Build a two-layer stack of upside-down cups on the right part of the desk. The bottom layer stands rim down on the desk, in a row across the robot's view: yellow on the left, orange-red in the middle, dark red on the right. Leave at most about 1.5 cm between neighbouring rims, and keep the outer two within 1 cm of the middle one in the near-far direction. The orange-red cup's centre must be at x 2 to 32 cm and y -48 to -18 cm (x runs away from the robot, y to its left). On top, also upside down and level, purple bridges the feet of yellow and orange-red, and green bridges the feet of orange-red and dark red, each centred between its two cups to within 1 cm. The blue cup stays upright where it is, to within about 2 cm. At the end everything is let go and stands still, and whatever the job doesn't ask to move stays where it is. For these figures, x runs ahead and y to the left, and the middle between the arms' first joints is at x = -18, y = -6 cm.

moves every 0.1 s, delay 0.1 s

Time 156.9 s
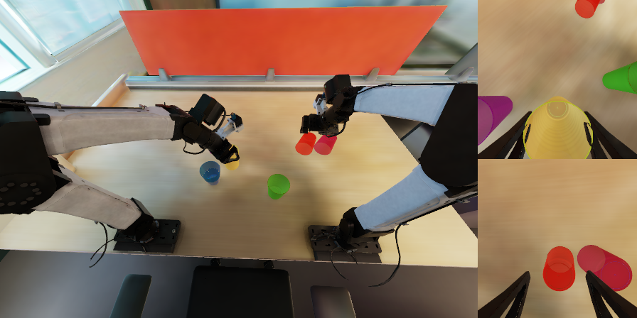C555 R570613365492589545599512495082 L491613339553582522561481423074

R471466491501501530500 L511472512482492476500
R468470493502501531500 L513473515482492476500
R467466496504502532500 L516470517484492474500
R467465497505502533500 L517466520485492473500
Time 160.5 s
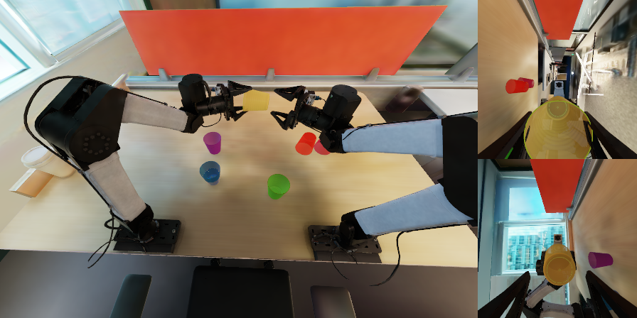C555 R526579363420502560500600497082 L508580371595502531501400504074

R500497500
R500497500
R500497500
R500497500
R500497500
R500497500
R500497500
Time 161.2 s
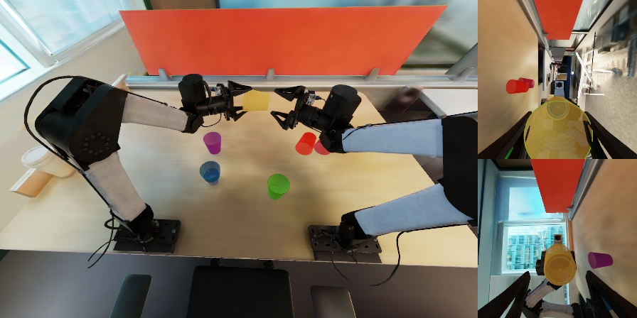C555 R526579363420502560501600498082 L508580371595502531501400503074

R500497500
R500497500
hold
hold
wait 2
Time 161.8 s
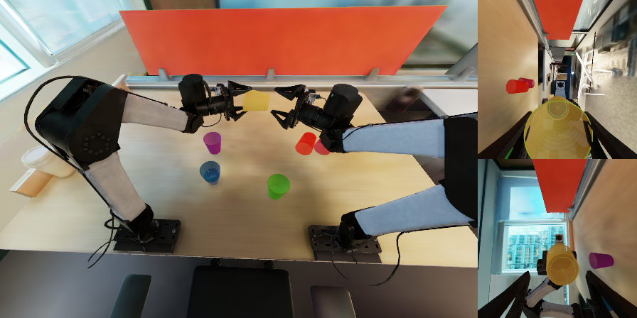C555 R526578363420501560501600499082 L508580371595502531501400503074

hold
R491504503
R482507505500498500500
R476507507
R475510510
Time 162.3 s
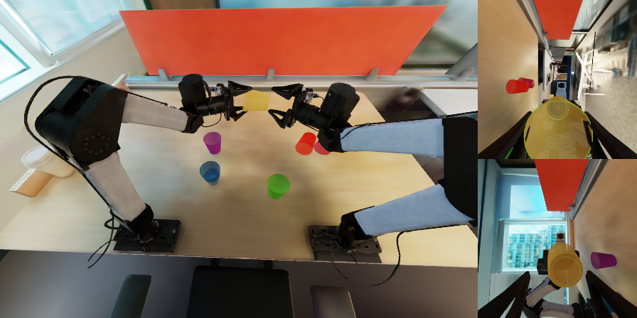C555 R521578363418501558501600500082 L508580371595502531501400503074

R482509509
R487506508
R495505508500503500495
R498506507500502500495
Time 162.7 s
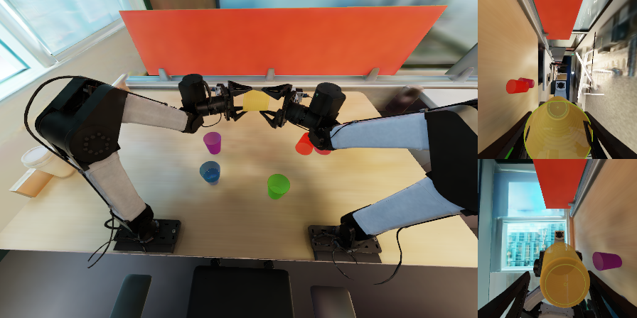C555 R516578364418501558501600499081 L508580371595502531501400503074

R500507506499502500490
R500507505499501500490
R499506504499501500490
R500504504500501500490
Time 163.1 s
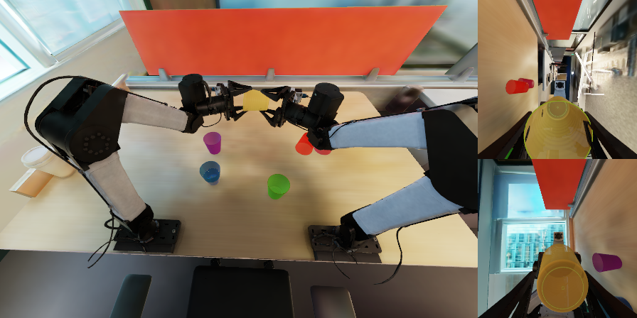C555 R516579365419502558501600498068 L508580371595502532501400503074

R500503503500501500490
R500501502501501501490
R500500502501500501490
R500500501501500500495
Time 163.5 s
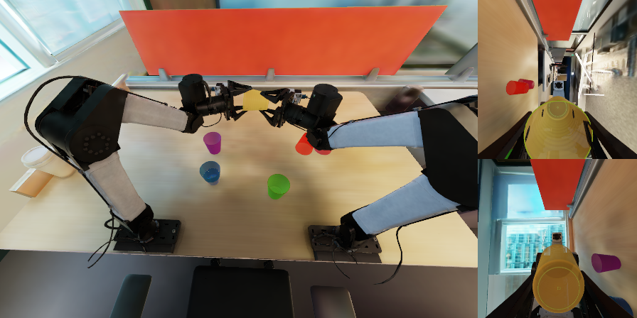C555 R516580366419502559501600498061 L507580372595502532501400502074

R500500501500500500495
R501500500500501500495 L501500498498501500514
R501499500500501500505 L501501498498501500513
R501500500 L500500498499501500508
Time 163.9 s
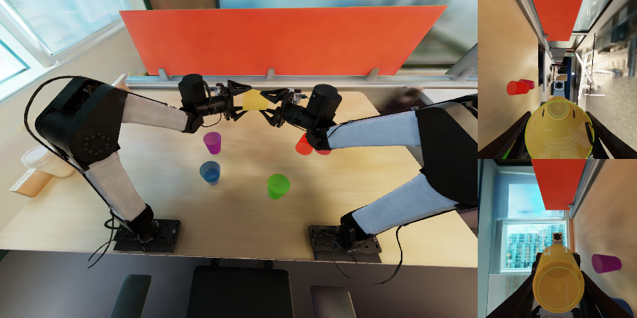C555 R516580366420501559501600499061 L508581371595503532502400504086

L500498499
R499501498 L499497501
R499501498 L499497501
R504502497 L494498502501500499509
R509502496499499499500 L489498502501500500509
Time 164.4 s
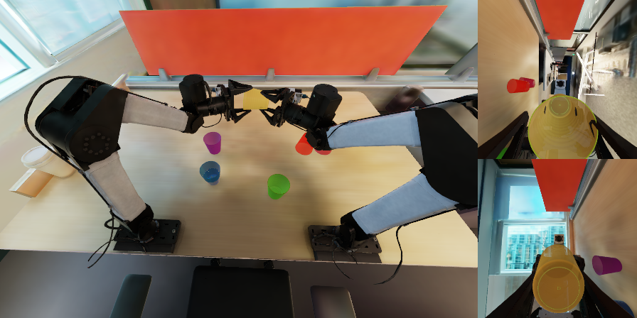C555 R516580366420501560501600499061 L508581371595503531502400504087

R516505495499498495500 L485500498503501503505
R522509493498498491500 L483502494505501506500
R526514493497498485500 L488503483509503512500
R525517492497497481500 L494504473512505516500
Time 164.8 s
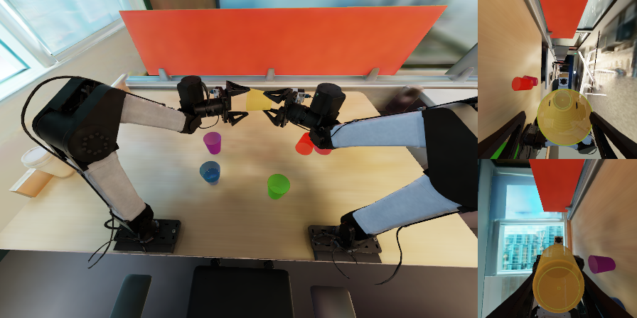C555 R520581366420505560505600498061 L505584370595507529505400505094

R521521492496496476500 L502506466515506520500
R518524493495495474500 L508511462516507523500
R517527492494494472500 L513518459516507525500
R519531490493494472500 L512522461516506527500
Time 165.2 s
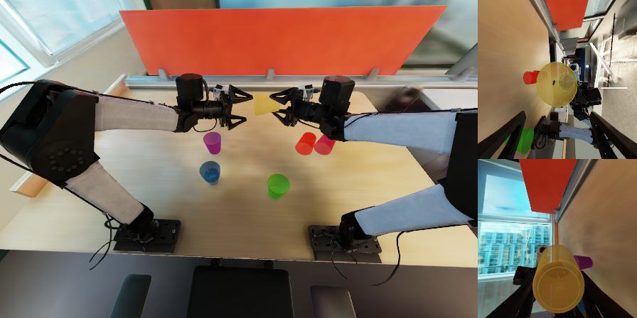C555 R527585367423525559530596497061 L508585358595522523525404491094

R520532489493495471500 L509522464516505527500
R522533489493496471500 L507520466517505527500
R523532490493497470500 L507516468518505527500
R524532492493497470500 L507511470519505526500
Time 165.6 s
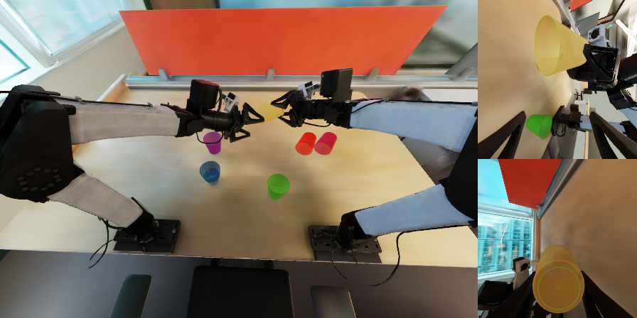C555 R531591366431547555554584497061 L513594343588544517547415478094

R525534492492498470500 L507508471520505525500
R526537492491498470500 L506507472520504525500
R526539491490498470500 L506507473520504525500
R526536491491498470500 L506507474519504525500
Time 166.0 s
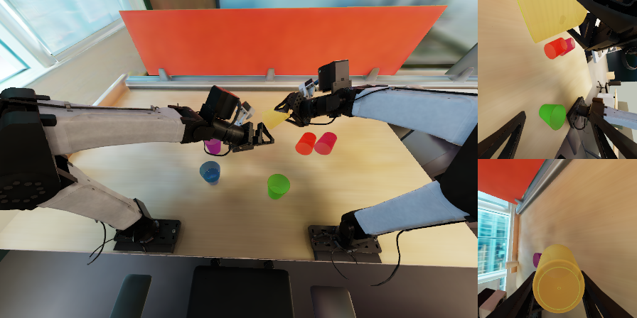C555 R536596367444563553573569496061 L518599332578560516562430463094

R524534491492498470500 L505506475519504525500
R523532490492497470500 L505509476519503525500
R523531491492498470500 L505514477518503526500
R525530492492498470500 L504518477518503528500
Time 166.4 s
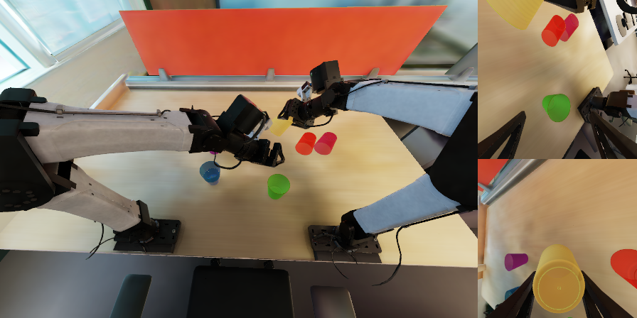C555 R542603366462578550589546495061 L523601319565573520570452447094

R524531491492499471500 L502518480517502527500
R523529491492499474500 L500514485516502524500
R520526491493499478500 L497510491515501520500
R517524492494499482500 L495509497513500516500
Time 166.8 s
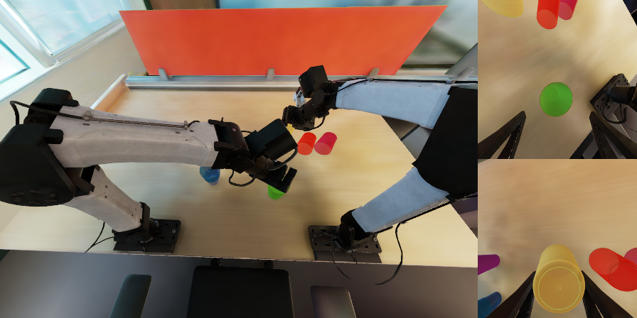C555 R547612366484588545598520496061 L527608307546585526575479437094

R514521493495500485500 L496508499511500513500
R511520493495500488500 L497507501510500511500
R509520493495500490500 L498504502509500509500
R509518493495500491500 L499501503508500507500
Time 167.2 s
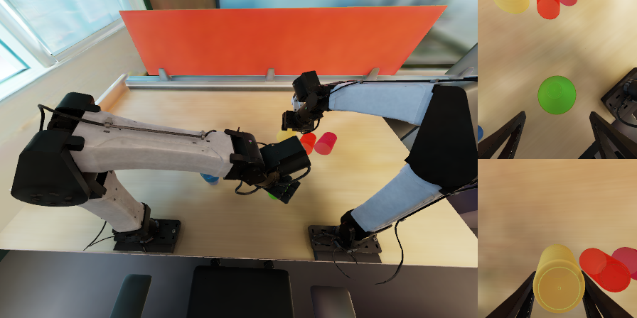C555 R549615366494589544600508497061 L527612305537587531575491435094

R507518492496500493500 L498500504507500506500
R506518492496500494500 L499501505506500505500
R506519492496501494500 L499502505506500505500
R506520491495501495500 L499502505506500505500
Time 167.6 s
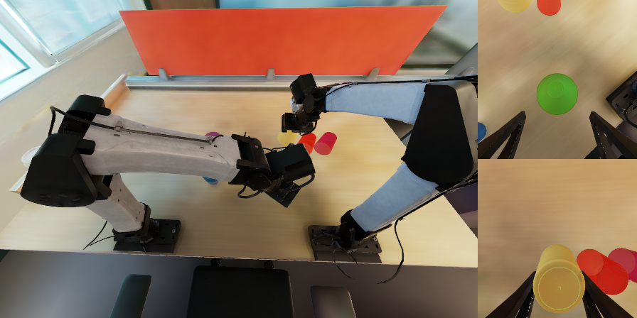C555 R550617366498589545600504497061 L527614304535588533575495434094

R505519490495501496500 L500499505505500504500
R505516490495501497500 L500496505505500503500
R505514490495501497500 L500494506504500502500
R505513490495501497500 L499495506504500502500
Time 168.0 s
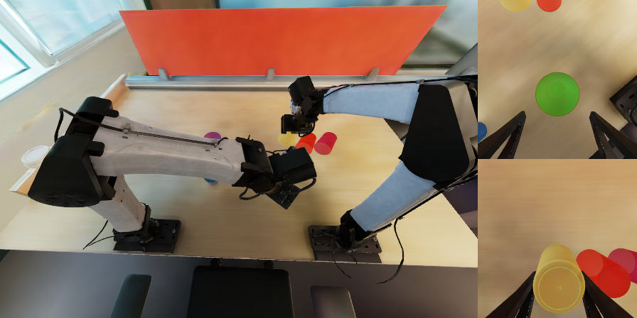C555 R550618367499589545600502497061 L527615304533588534575497434094

R505514490495500497500 L499495506504500502500
R504513490495500498500 L499495506504500502500
R504512491495500498500 L499496505504500501500
R503508493496500499500 L499498503
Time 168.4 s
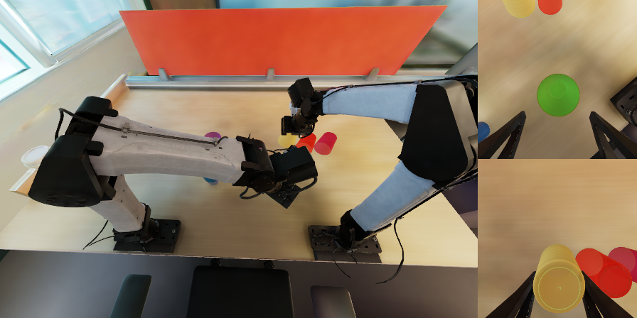C555 R550620365500590543600501497061 L527614305532588535575499434094

R502504495 L499500502
R502502496
R501501497
hold
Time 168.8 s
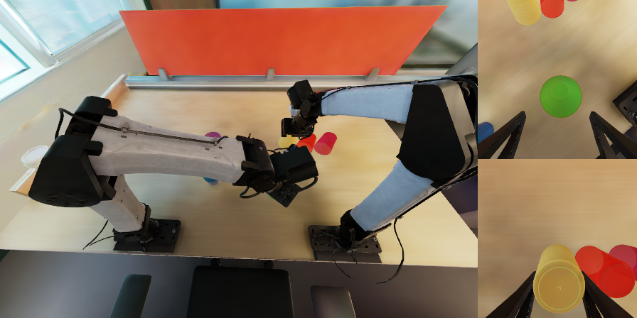C555 R551622364501591541600500497061 L527614306531587537575501434094

hold
hold
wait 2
R498504499501500500500 L509509505
R496509496501500499500 L518518510
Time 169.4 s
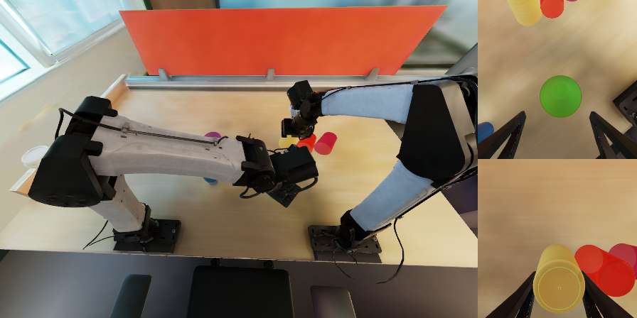C555 R551622364502592540600500497061 L527614305531587537575501434094

R496512498 L521526514
R496511502 L520527516
R497507506503501501500 L515518515499500497500
R498506507503502501500 L513511512499500496500
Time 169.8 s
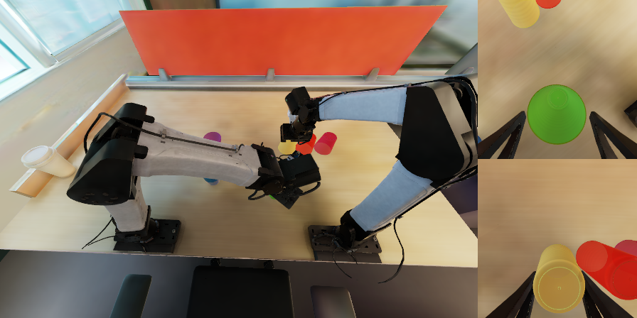C555 R551627361502592538600499498061 L531624309528588537575504433094

R498502507503502501500 L511504507499500496500
R498500507503502500500 L508501504499500496500
R498500505503502500514 L506499502499500497495
R498500505503502500514 L505498502499500497495
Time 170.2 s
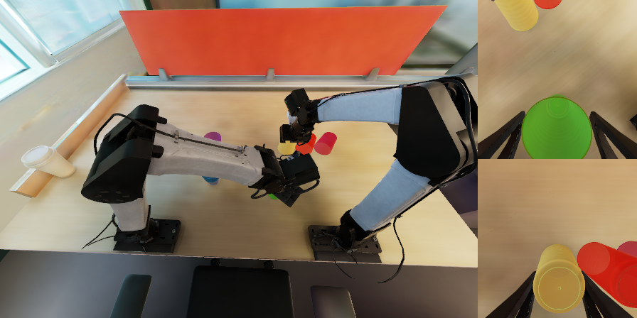C555 R551627362502592539600498498064 L533626310530588538575503433093

R498500504502501501510 L504499502498500498490
R498499504 L503499502498500498490
R498499503 L502499502499500499490
R499500502 L502499502499500499490
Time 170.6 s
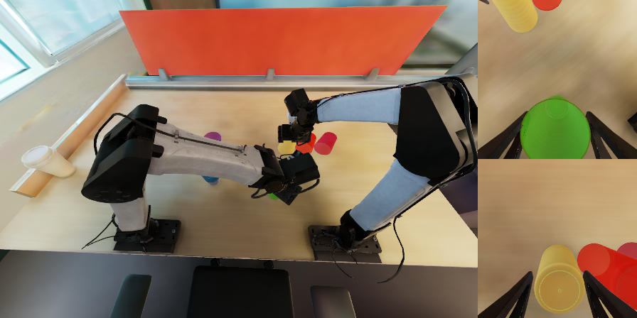C555 R550627363502592540600499498074 L534626310531588537575502434079

L502499500500500499490
L502500500500500499490
L501500500500500500490
L500500500500500500495
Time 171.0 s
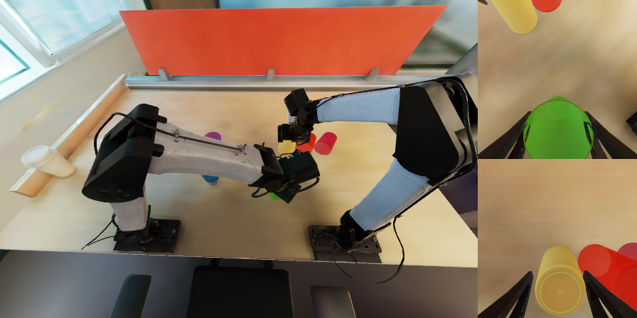C555 R550627363502591541600499497074 L534626310532588537575501433074

L500500500500500500495
R500492500500500501508 L499493500499499498495
R500483500501500503508 L500485500498499496505
R499464500501501508500 L498471503495497490500
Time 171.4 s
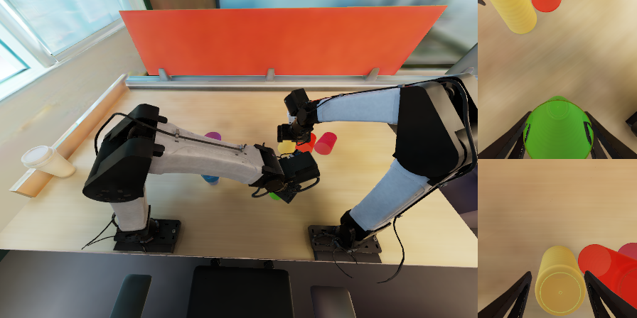C555 R550628363502592540600499497082 L534626310532588536575501433074

R497444501502501513500 L496456506492495484500
R493434502505501519500 L491448515490494478500
R493436501505502523500 L487449521488493475500
R491454495503502526500 L484461526487493474500
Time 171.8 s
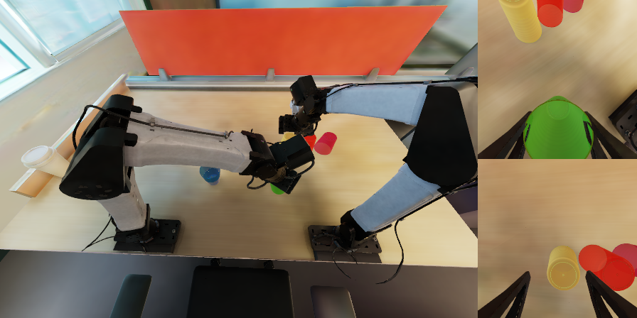C555 R549613364491589545599512495082 L532614316544584532577483438074

R487467493501501528500 L484471528486493475500
R487478494501500522500 L491481515489497481500
R486478494502500524500 L494478515490497479500
R484475496504500526500 L494473518490497476500
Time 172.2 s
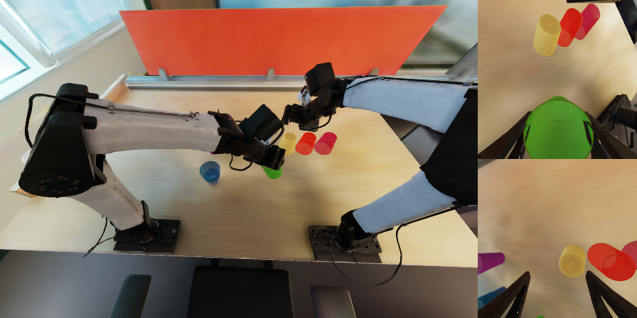C555 R547607363474586545594532493082 L526609327556578528577463448074

R488476498504500522500 L494475512492498480500
R487471500506501523500 L492471519492497478500
R485468501507501526500 L492469520491497476500
R488473500506500522500 L494475512492499479500
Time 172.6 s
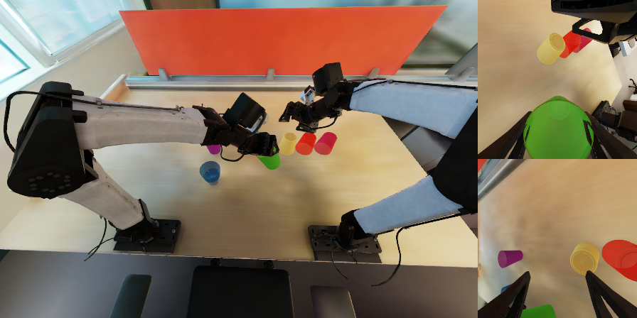C555 R544604362461580546587548491082 L523605334566571525573448456074

R487470501506500523500 L491472517492498478500
R485467501507500526500 L492469519491498476500
R488470500507500522500 L495471512493499479500
R488467500508500523500 L492469517493498478500
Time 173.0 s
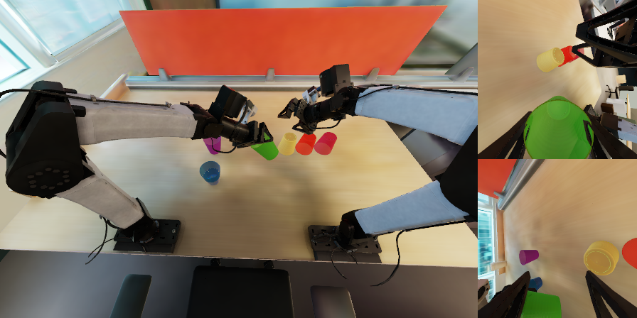C555 R541601362446569549574566488082 L517601344577560524564430468074

R487463501509500526500 L491467518492498476500
R489467501508500521500 L494471511494499479500
R489465501508500523500 L490470517493498478500
R487462502509500525500 L490469518492498476500
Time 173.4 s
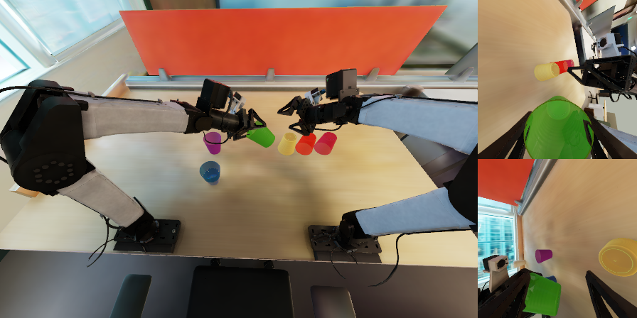C555 R538597362437558552562578488082 L514597351584549525554419476074

R491466500509499521500 L493473512493500480500
R490463500509500523500 L490475517492499479500
R490458501510500525500 L490478520490499478500
R492463500510500521500 L493484513492500482500
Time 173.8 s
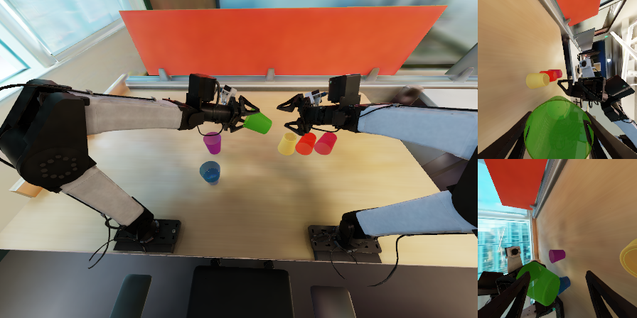C555 R535593362428542555543590488082 L510589360591532526536408485074

R492461500510500521500 L492483515492499482500
R492460501511500520500 L493481512493500482500
R492461499511499520500 L493479513493500482500
R494465498510498516500 L494484508495500486500
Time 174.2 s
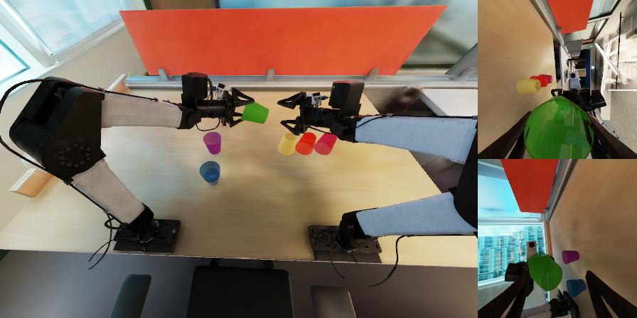C555 R534589363424527559525596488082 L506586367594520529522403494074

R492466499510499515500 L498484506495500486500
R489470499510499514500 L502484503496500487500
R487474498509499514500 L503487503496500487500
R488478500507499512500 L502489502496500489500
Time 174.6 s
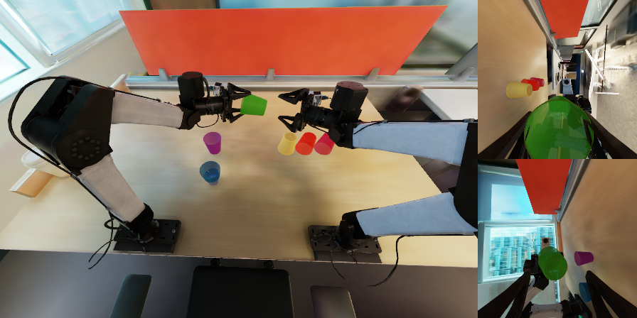C555 R531583362421514560512599493082 L506583371595511530512401500074

R493481501506500509500 L501490500498500491500
R495482501507500507500 L502491498499501493500
R494485501506500505500 L503493497499500494500
R492488501506500505500 L505495497499500495500
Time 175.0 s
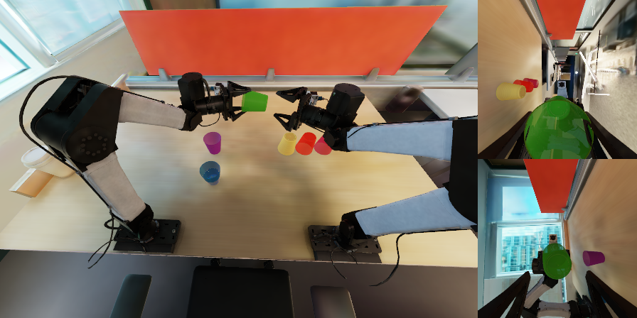C555 R529581363420508560505600494082 L507581372595506531506400502074

R492489501505500504500 L505496497499500495500
R496489500505501503500 L504497497499500496500
R499490500505501502500 L503497496500500497500
R501491499505501501500 L503496495
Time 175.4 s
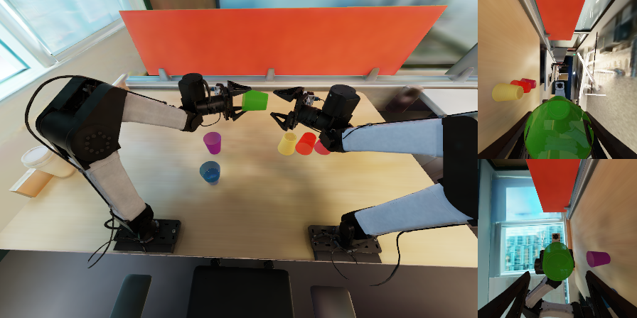C555 R526580363420504560501600495082 L507581372595504531503400504074

R500492499505500501500 L503496495
R500493498504500501500 L502497495
R500493498504500501500 L502498495
R500494499503500500500 L500499496
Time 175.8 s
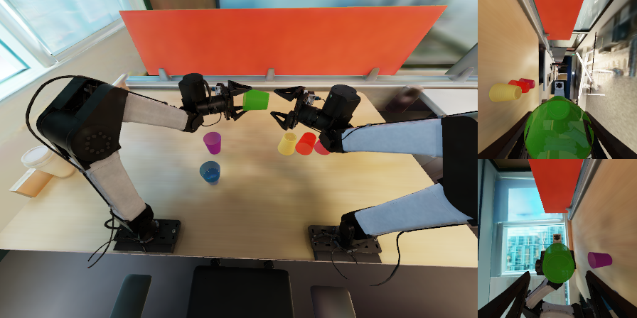C555 R526580363420503560501600496082 L508581372595503531502400503074

R500495499 L500499498
R500496499 L500498499
R500496499 L500497499
R500496499 L500498499
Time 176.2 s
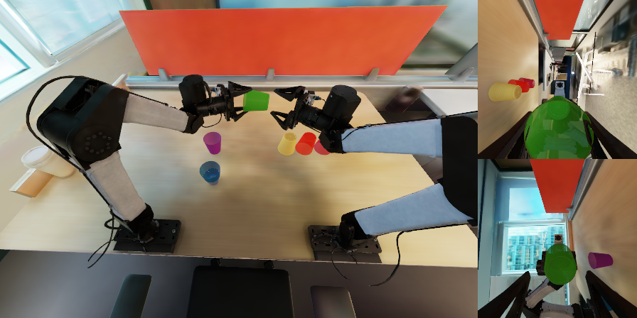C555 R526579363420502560500600497082 L508581371595502531501400503074

R500497499 L499498499
R500497499 L499498499
R500497499 L499498499
R500497500 L499498500
R500498500 L499497500
L500497500
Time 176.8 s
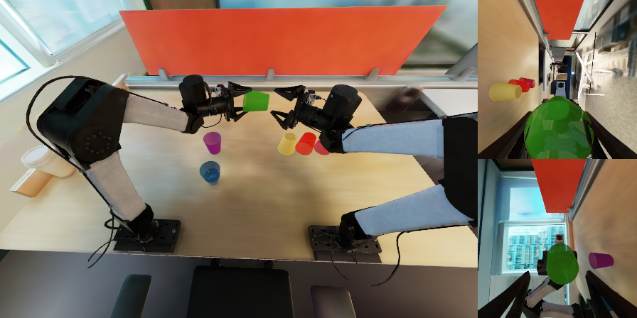C555 R526579363420502560501600498082 L508581371595502531501400504074

L500497499
L500497500
L500498500
hold
hold
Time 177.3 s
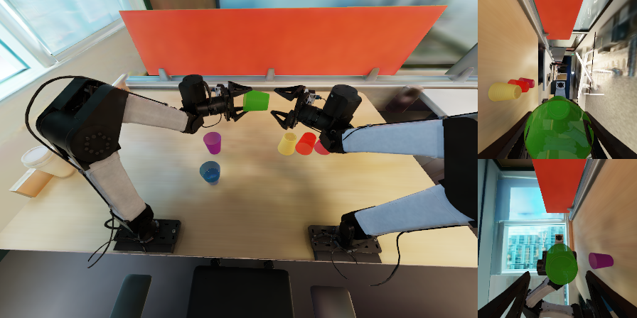C555 R526579363420502560501600499082 L508581371595502531501400503074

hold
R491503503
R483506507500499501500
R476506509
R476505512
R482502511
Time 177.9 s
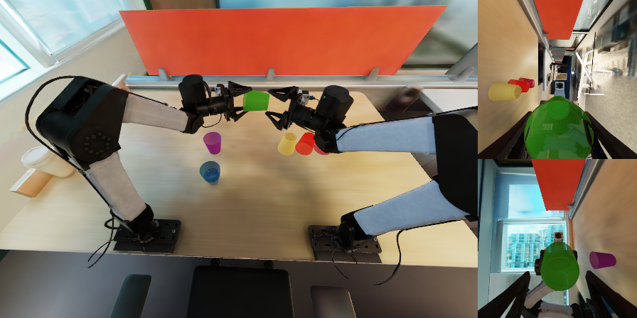C555 R519580364419502558501600498082 L508581371595502531501400503074

R487499510
R494500509500502501495
R497503508500502501495
R499504507499502500490
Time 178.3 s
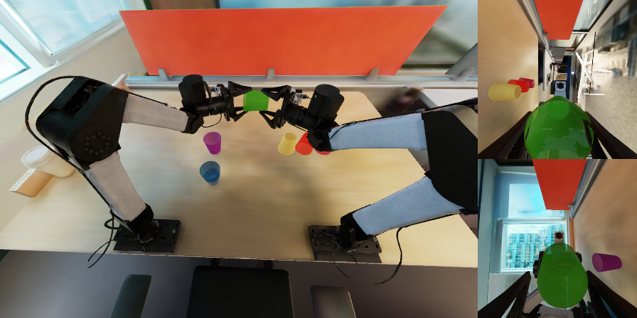C555 R516579365419501559501600499078 L508581371595502531501400503074

R499504506499501500490
R499504505499500500490
R499504505499500500490
R499502504500500501490
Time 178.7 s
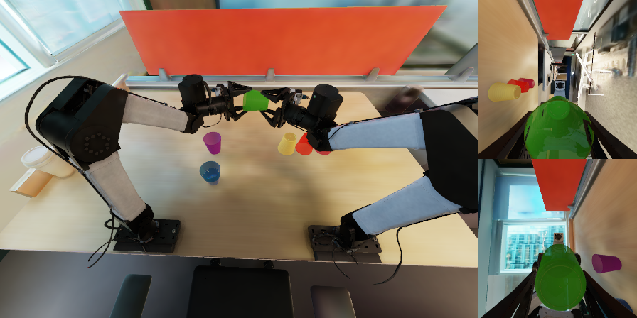C555 R516580365420502560501600499062 L508580371595502532501400503074

R500501503500500501490
R500500501500500501490
R500499501500500501495
R500499501500500500495
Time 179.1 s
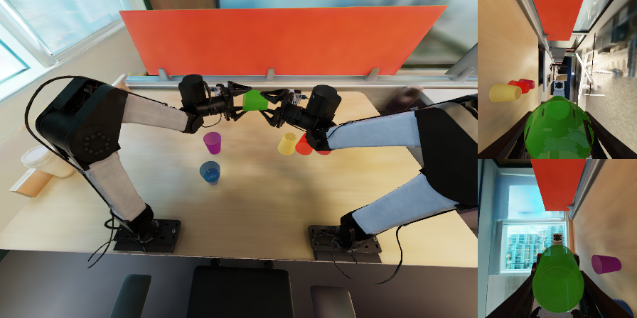C555 R516580366420501560501600499061 L507581372595502532502400503074

R500499501500500500495 L500499499499501500514
R500499501500500500505 L501499499499501500513
L501500498499501500508
hold
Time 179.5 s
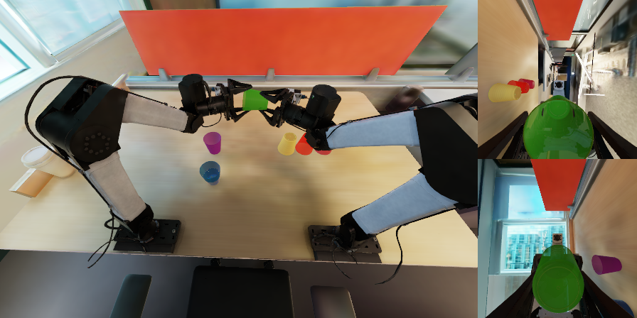C555 R516580366420501559501600499061 L507580372595502532502400503086

hold
hold
R508501498 L492501501500500500509
R514502497499500499500 L485501503500500501509
R525504494499499494500 L474504502502501505505
